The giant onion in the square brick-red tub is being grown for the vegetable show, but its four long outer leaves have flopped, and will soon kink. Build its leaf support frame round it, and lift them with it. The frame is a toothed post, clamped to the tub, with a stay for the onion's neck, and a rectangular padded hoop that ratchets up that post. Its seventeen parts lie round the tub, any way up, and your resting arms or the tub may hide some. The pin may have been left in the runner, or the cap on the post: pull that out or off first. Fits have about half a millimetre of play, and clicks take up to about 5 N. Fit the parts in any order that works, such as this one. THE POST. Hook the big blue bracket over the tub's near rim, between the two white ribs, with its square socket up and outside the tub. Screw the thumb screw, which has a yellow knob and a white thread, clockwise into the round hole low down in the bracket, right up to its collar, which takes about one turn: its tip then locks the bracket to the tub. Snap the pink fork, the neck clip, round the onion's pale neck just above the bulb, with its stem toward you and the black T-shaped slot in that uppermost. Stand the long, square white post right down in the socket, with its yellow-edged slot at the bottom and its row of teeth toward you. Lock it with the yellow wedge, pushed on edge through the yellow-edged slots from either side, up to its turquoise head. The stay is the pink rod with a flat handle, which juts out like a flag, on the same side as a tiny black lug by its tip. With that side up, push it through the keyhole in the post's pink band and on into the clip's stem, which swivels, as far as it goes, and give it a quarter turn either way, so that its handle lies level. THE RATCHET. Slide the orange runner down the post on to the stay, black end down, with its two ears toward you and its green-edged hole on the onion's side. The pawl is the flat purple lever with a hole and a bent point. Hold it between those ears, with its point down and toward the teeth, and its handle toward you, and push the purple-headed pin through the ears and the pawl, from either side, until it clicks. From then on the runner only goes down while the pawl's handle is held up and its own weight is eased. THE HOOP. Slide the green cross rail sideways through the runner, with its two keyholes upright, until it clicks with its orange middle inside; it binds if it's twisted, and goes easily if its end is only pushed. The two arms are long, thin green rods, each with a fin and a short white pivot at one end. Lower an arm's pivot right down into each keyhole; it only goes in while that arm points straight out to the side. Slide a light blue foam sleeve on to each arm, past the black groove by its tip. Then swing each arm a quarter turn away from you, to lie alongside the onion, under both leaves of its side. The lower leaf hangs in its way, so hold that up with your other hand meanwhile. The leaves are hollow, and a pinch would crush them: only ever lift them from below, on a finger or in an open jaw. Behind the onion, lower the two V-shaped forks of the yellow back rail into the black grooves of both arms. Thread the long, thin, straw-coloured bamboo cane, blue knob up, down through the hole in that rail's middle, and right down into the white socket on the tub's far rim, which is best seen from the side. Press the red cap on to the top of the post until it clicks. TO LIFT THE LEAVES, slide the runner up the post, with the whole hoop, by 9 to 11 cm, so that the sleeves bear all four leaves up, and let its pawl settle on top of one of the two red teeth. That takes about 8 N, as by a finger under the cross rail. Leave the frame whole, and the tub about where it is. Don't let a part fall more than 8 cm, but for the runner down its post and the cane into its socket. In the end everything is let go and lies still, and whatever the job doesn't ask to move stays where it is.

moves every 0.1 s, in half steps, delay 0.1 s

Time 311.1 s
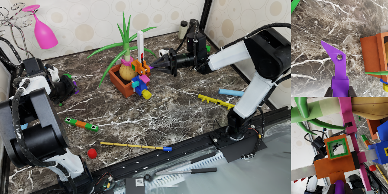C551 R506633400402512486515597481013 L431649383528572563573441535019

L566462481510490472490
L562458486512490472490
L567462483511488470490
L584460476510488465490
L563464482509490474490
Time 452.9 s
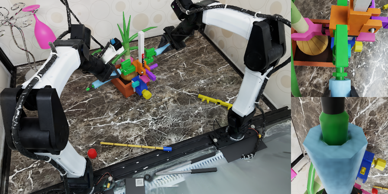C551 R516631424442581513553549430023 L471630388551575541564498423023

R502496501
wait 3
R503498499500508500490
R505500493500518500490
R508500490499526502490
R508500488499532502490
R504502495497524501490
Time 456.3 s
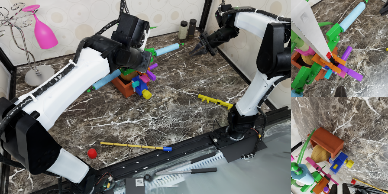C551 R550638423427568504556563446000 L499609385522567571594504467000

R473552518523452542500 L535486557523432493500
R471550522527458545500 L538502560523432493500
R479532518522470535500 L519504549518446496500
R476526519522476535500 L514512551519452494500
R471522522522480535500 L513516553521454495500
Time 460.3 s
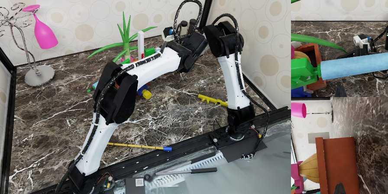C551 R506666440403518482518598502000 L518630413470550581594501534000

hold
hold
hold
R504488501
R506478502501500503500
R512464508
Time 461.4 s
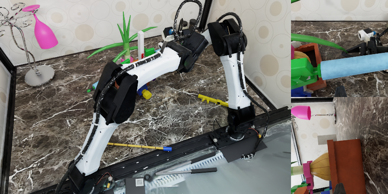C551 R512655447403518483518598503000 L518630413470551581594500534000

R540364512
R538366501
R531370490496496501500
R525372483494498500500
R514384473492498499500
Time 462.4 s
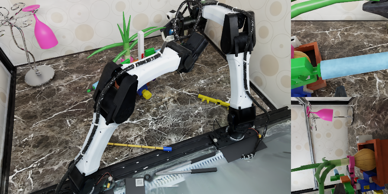C551 R518623451403518482518598503000 L518630413470551581594501534000

R501464484
R501464485
R500464487
R500464487
R500466489
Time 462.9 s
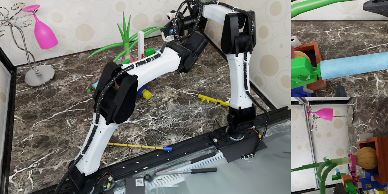C551 R518622450403518482518598502000 L518630413470551581594501534000

R499476491
R498490495
hold
R498508499
R498508499
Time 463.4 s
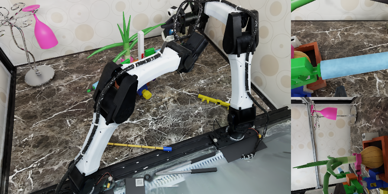C551 R518618449403518482517598504000 L518630413470551581594501534000

R497508501
R499508502
R499508502
R499508502
R499508502
R499506502
R499506502
R499506502
R499506502
R499506502
R499506502
R499506502
R499506502
R499506502 L495500513
R499506502 L490500524503500499500
R500506500 L490500535
R500504500 L494500540
L497502545
L500502549
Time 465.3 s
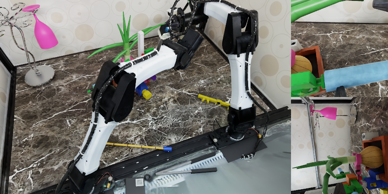C551 R518618449403518482517598503000 L515627419470550581593498536000

L502514543
L500528536496504505500
L500532530496506505500
L502532526496506505500
L498532525496504505500
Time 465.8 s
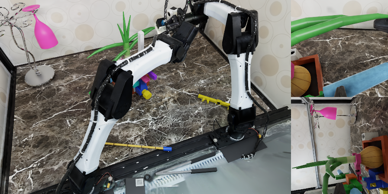C551 R518619449403518482517598503000 L512625423471549582593496535000

L497534522496504505500
L500534519494504504500
L499534516494504504500
L497530514494504504500
L500530513496504505500
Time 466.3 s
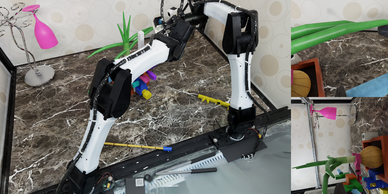C551 R518619449403518482517598503000 L510626426471549582594496535000

L503530510496502505500
L504528506494502504500
L503528503494502506500
L502528505494502506500
L503528503494502506500
L503528503494502504500
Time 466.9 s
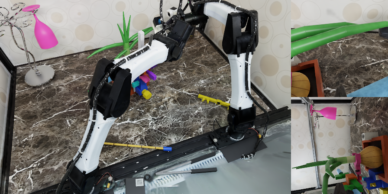C551 R518619449403518482517598503000 L510626426471548583594497535000

L503526503494502504500
L503526503494502504500
L503526503495502502500
L501524503495500502500
L500522500495500502500
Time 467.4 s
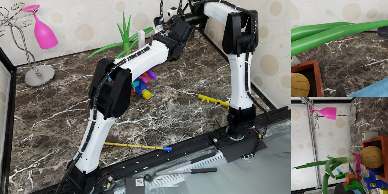C551 R518619449403518482517598503000 L510626427471548583594497534000

L500522500495500502500
L501522498493502502500
L501522498493502502500
R499498502 L504502495493502502500
R499494504 L505482491493502502500
R497488503 L513474481495502502500
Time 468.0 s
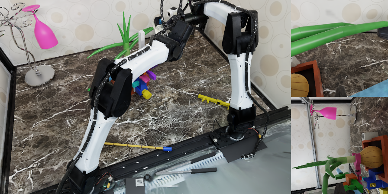C551 R518619449403518482517598503000 L511626427471549582594498534000

R496480501 L519466469
R494474500 L532466456
R494470498 L546468448501500498500
R496470499 L549478443
R496472499 L542486447506498496500
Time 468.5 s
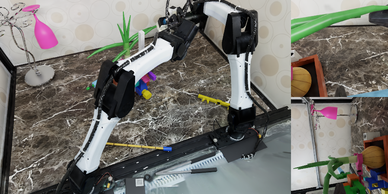C551 R517617449403518482517598503000 L517626421472552581595503532000

R498474499 L522488461508496496500
R498476499 L507498473506496496500
R500478500 L505506479504498495500
R500478500 L507512479
R502478501 L507518479
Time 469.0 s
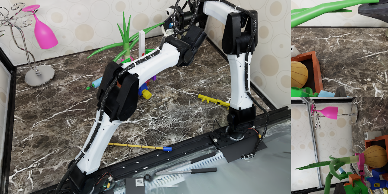C551 R516616449403517481518598501000 L518626420469547583594500535000

R502478501 L507522479494502498500
R500482500 L505528480492502497500
R501490498 L504532482490504499500
R501494498 L503538484490504499500
R503494499 L503538484487504500500
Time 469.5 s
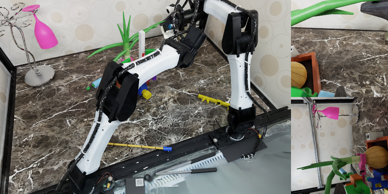C551 R516615449403517482517598502000 L518626420469545584593497536000

R501494498 L506538483487506502500
R501494498 L507538481487506502500
R501494498 L507538479487506502500
R501494498 L507538479485506501500
R501496498 L507538479484506503500
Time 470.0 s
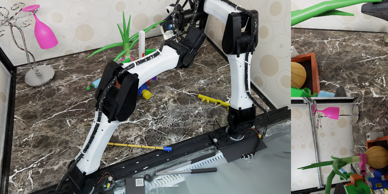C551 R516614449403517482517598503000 L518626420469544584593496537000

L507538479484506503500
L507538479484506503500
R499506502 L507538481484506503500
R501504503 L507538481484506503500
R499504502 L507538479484506503500
R499504502 L507538479484506503500
R499504502 L507538479484506503500
R500504500 L507538481484506503500
L507538481484506503500
R499504502 L507538481484506503500
R500504500 L507538479484506503500
L507538479484506503500
L507538479484506503500
L507538479484506503500
L507538479484506503500
L507538481484506503500
L507538481484506503500
L507538481484506503500
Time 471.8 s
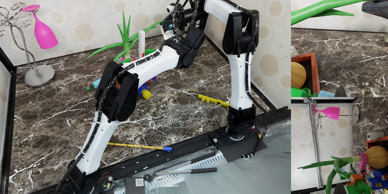C551 R517614449403518482517598503000 L518626420469544584593496537000

L505520487484506503500
L504502495484506503500
L505490493485506501500
L505480493489506500500
L502472488492504499500
L501462490
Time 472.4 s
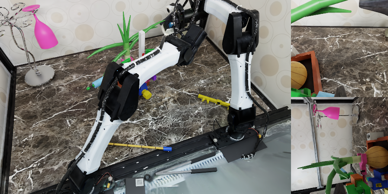C551 R517614449403518482517598503000 L519626420470550581594501534000

L501458492
L499456491
L496456492506500496500
L498458495508498496500
L499458496508498494500
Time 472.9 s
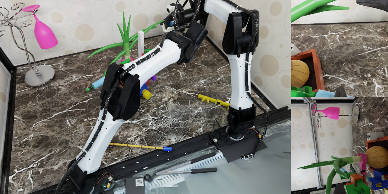C551 R517614449403518482517598503000 L519626419470553580594504533000

L499458496508498494500
L499458497511498493500
L499458497511498493500
L501460498511498493500
L501460498511498493500
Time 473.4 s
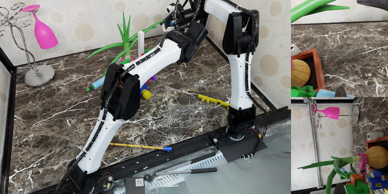C551 R517614449403518482517598503000 L519626419470553579594504533000

L499462497511498493500
L498464499508498494500
L496466499508498494500
L494472498506498496500
L494482498
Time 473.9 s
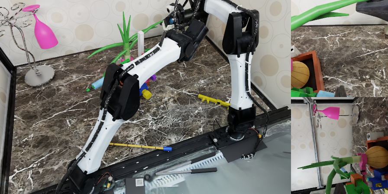C551 R517614449403518482517598503000 L518621419471551581594500534000

L498494499
L500506500
L502510501
L502510501
L502510501
L502510501
L502508501
L502508501
L502508501
L500510500
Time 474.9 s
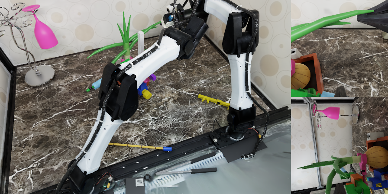C551 R517614449403518482517598503000 L518620419471550582594499534000

L500510500
L500510500
L505506485
L509500469499502502500
L508504448
L506504428
L507496437506500496500
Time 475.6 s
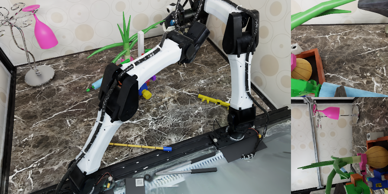C551 R517614449403518482517598503000 L519626413470553579594505533000

L506488453512498491500
L502484477512496491500
L497498490509496493500
L497502497508498494500
L497508497506498496500
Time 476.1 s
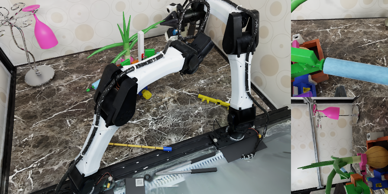C551 R517614449403518482517598503000 L520629407470552580594503533000

L497500497506498494500
L498490499509498493500
L496494501508498494500
L494494500508500496500
L494490500508500496500
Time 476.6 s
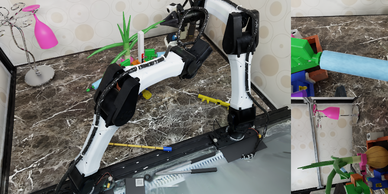C551 R517614449403518482517598503000 L520633408470552580594503534000

L494486500506500496500
L493482502506500496500
L494478500506500496500
L494480498506500496500
L495478496
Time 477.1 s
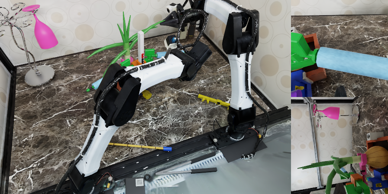C551 R517614449403518482517598503000 L521635408470551580594502534000

L495478496
L495476496
L493476495
L494478498
L496484499
